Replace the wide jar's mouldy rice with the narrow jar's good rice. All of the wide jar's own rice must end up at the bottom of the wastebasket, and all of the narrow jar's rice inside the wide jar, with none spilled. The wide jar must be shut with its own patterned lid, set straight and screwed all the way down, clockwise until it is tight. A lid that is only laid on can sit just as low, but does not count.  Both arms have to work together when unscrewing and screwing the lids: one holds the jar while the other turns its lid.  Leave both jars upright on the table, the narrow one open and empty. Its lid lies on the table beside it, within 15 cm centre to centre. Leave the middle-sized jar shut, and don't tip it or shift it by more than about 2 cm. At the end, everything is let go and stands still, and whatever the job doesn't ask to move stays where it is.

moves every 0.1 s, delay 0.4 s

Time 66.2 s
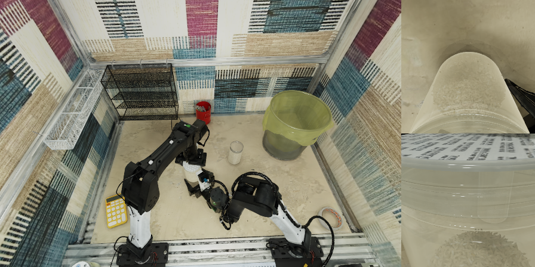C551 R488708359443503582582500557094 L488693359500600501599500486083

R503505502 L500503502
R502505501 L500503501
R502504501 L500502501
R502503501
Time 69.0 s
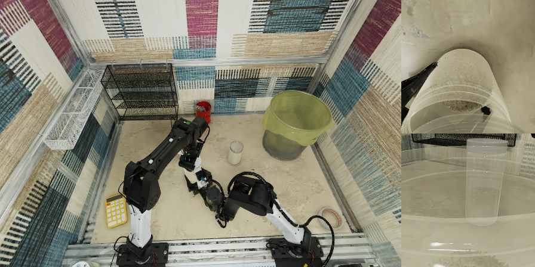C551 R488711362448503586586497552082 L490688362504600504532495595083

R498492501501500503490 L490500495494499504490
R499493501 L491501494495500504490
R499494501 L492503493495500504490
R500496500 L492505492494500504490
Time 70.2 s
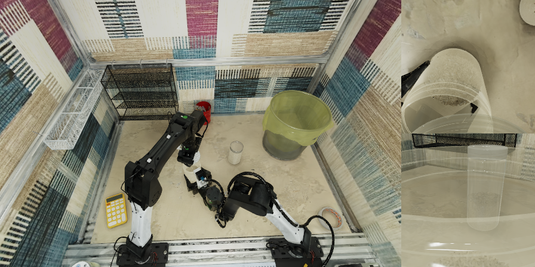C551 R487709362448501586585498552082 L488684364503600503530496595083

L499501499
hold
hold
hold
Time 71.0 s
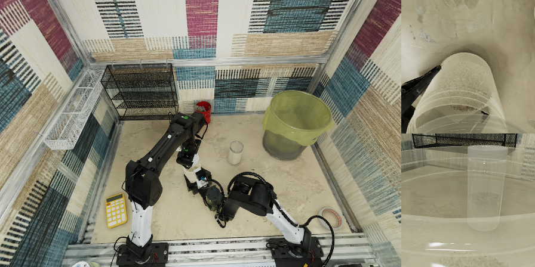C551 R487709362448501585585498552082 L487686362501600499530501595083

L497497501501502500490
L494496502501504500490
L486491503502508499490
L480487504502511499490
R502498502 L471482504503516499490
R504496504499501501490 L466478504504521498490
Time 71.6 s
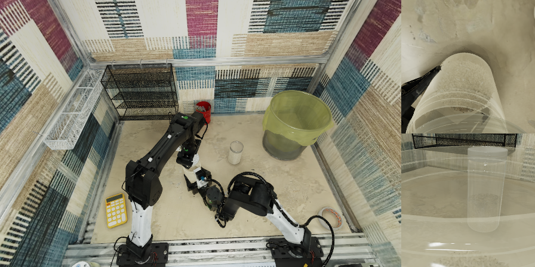C551 R487709362448501585585499552082 L487686363501600499532501595083

R511490509497501502490 L461480505505525497490
R518487514495502503490 L459484505504529498490
R526483518492502504490 L464494505503529498490
R532483523490502505490 L470502507503529498490
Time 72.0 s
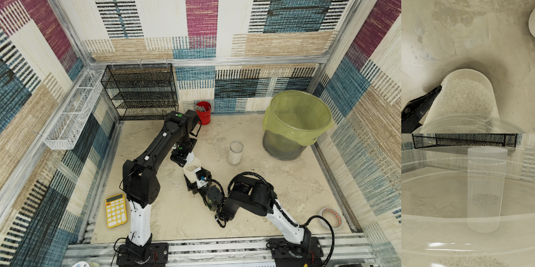C551 R487708362448500585585499552082 L479685365500600499542501591083

R529489521490502504490 L478504507503525498490
R527490518489501504490 L482504510505523497490
R525492516488500503490 L483503513507522497490
R526491516486499503490 L482506514506522497490
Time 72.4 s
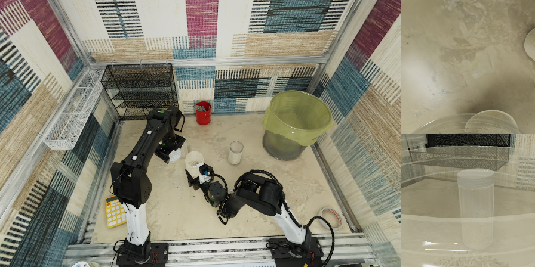C551 R492698366450499587586508550082 L464685367500600497561502579083

R519496512489499502490 L487502513507517497490
R521497513488499502490 L487503514507517498490
R522500513487499502490 L486507514506517498490
R525495515486499502490 L482511515506519498490
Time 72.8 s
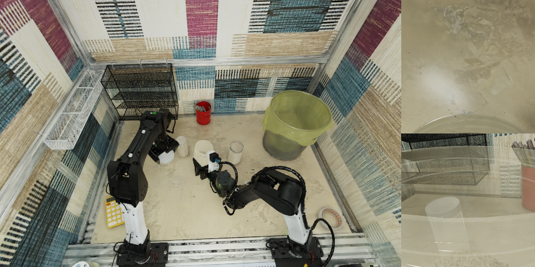C551 R500688372452501588586519547082 L456690368500600495576503565083

R521496512488499502490 L485508514506515498490
R521494512488500503490 L485512515505516499490
R520494512487499504490 L486515516505517499490
R523488515486499505490 L482520517504519499490
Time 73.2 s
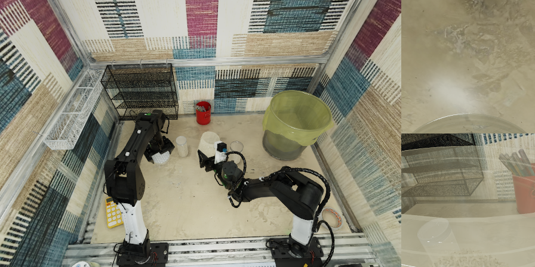C551 R507680377453504588585529544082 L450693370500600496585502553083

R517487513489499505490 L485519515503515499490
R519483515490500506490 L484521516503515500490
R520486514489499506490 L484523516504516500490
R524485515487499507490 L481527517504518500490
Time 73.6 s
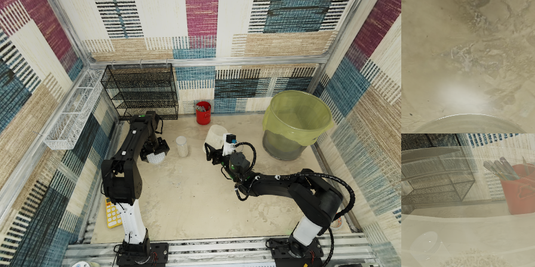C551 R515674381453510588584538540082 L444696371500600498592501540083

R520488513489500506490 L484522516504515500490
R521484513489500507490 L485523516504514500490
R522485512488499507490 L487524516505513501490
R526483513487499508490 L486527516504514501490
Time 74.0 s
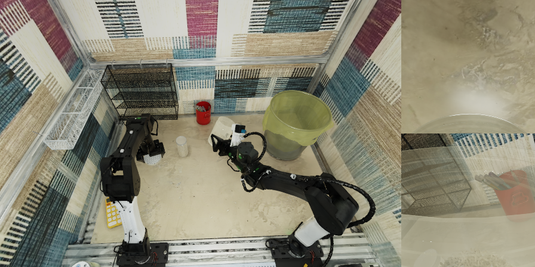C551 R522666385454513588581547536082 L438703373500600497596501527083

R522486511490499507490 L488523514504511501490
R523485510489500508490 L492522514504508501490
R524486509488499509490 L496520512504505500490
R528483510486499510490 L498522512504503500490
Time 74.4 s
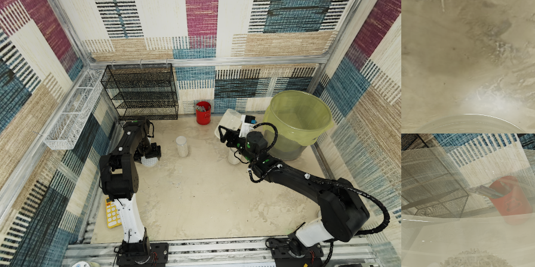C551 R530658389454516587577557530082 L434710375500600497599500515083

R523485508490499508490 L498519510504502500490
R525485507489499509490 L498518510504501500490
R525486506488499511490 L499515510504501500490
R530484508486499513490 L499515511504500500490
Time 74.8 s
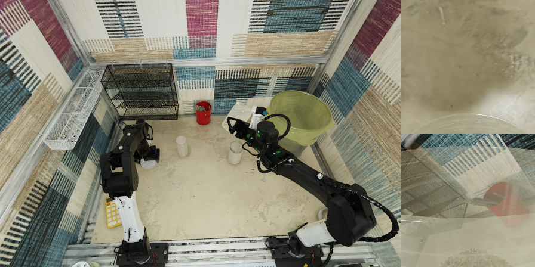C551 R538651393454519587571566523082 L432716376500600497600501509083

R524487507490499510490 L499513509504500500490
R524487505489499511490 L499511509503500500490
R525490504487498512490 L499509509503500500490
R526489505487498513490 L499508509504500500490
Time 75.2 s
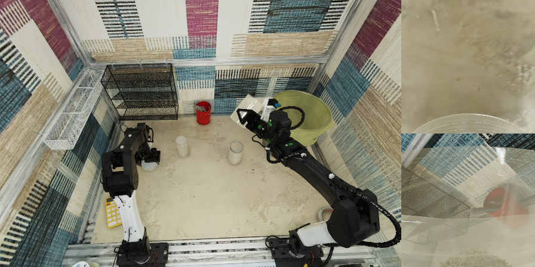C551 R547644396454521586564576515082 L431720376500600497600501508083

R533487507486500516490 L499507508504500500490
R533492508483500518490 L499506508503500500490
R522502507484498515490 L499503508503500500490
R522508509482498516490 L499502509503500500490
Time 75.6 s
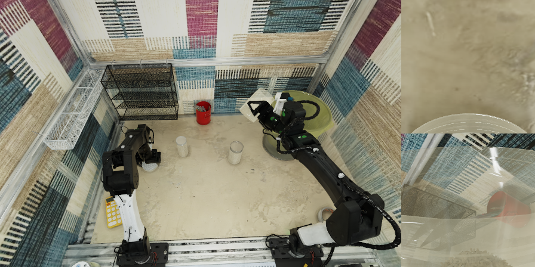C551 R557637398453522585554584508082 L431722376500600498600501508083

R523513509480497519490 L499502509503500500490
R525512510479498522490 L499502509503500500490
R527510509479499524490 L499502508503500500490
R523508507479498524490 L499500507503500500514
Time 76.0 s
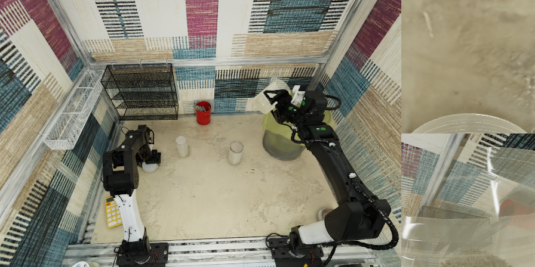C551 R568629399452522585541591500082 L431723376500600498600501508083

R519508506479497525490 L500499505502500500511
R518508506479497526490 L500494503501500500510
R519509505479497526490 L501489501
R520508506479497527490 L501481501
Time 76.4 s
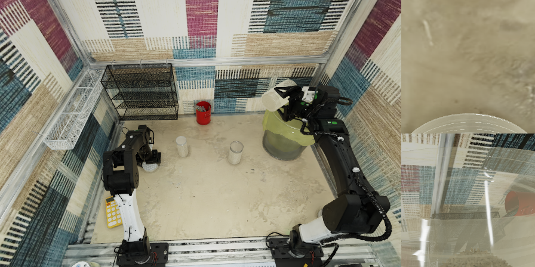C551 R577628401449524582521597485082 L431724377500600499600501508083

R520506506479498527490 L501475498
R520505505479498527490 L501475495
R519505505480497526490 L501478493
R514508504483497520490 L501482492
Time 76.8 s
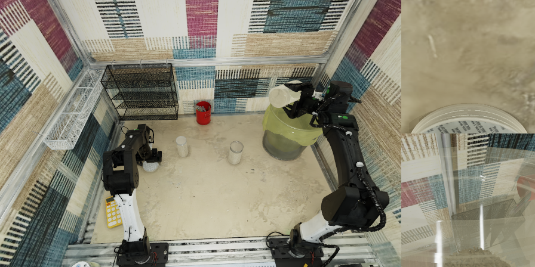C551 R583625402443523579498595470082 L431722379499600501600501508092

R513510505484497518490 L501485493
R512512504485497517490 L501485496
R514513505485498516490 L501486497
R514516506486499514490 L501486497
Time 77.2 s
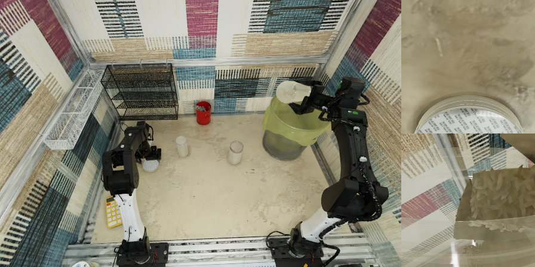C551 R590622402439520577477588458082 L431719379499600500600501508092

R513517507486498513490 L501486498
R513518507486498513490 L501487498
R514519508486498513490 L501488500
R515521508486499512490 L501492500
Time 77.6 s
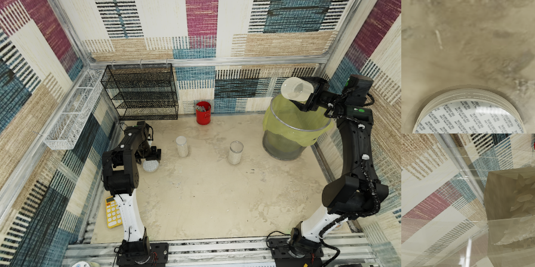C551 R592620402436518575466581452082 L431718379500600498600501508092

R511521507488499510490 L501497501
R508521507490499507490
R507521506491498505490 L501503499
R507521507492499504490 L501503500
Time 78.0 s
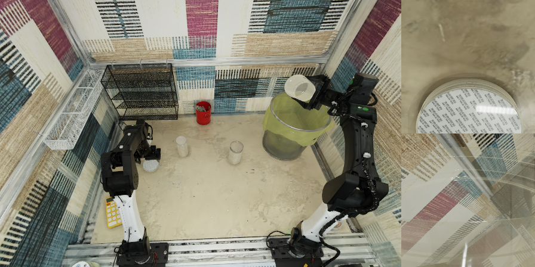C551 R595619402434516574460575447082 L431715378499600500600501508092

R507521507492499504490 L501502500
R507522507492499504490 L501502500
R507520507493499503490 L501502500
R505514504495499502490 L500502500
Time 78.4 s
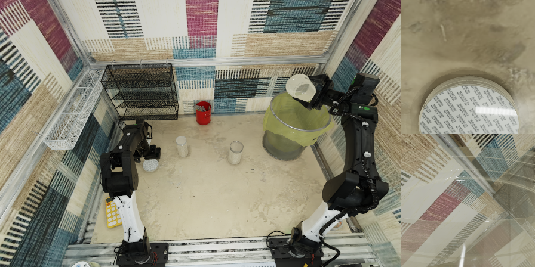C551 R595618402434516573458573446082 L431715378499600500600501508092

R501505501 L500502500
R499497498 L500502500
R498495498 L500502500
R499497499 L500502500
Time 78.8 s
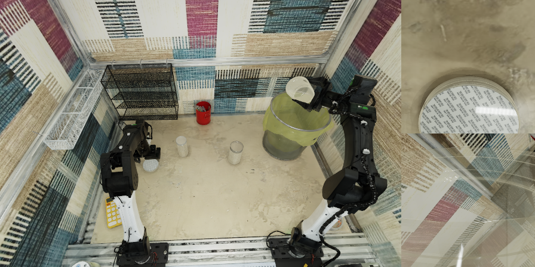C551 R597625404433519571455566440082 L431715378499600500600501508092

L500502500
L500502500
R497499499502500499490 L500502500
R495499499 L500502500
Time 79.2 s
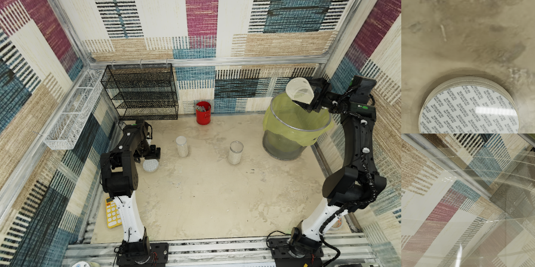C551 R597624404432519571456566440082 L431715378499600500600501508092

R488500499505499496490 L500502500
R483502499506499494490
R471502498511498489490 L500502500
R462500497515497486490
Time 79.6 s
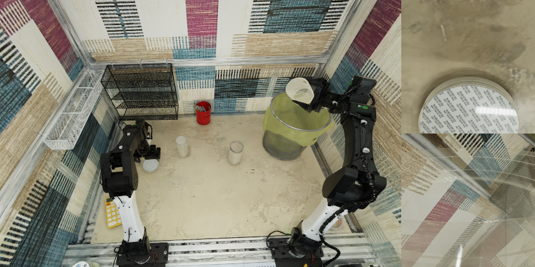C551 R597624404432519571456567440082 L431715378499600500600501508092

R457500496519497483490
R458500497521498482490
R470499500518500485490
R471500500519501485490
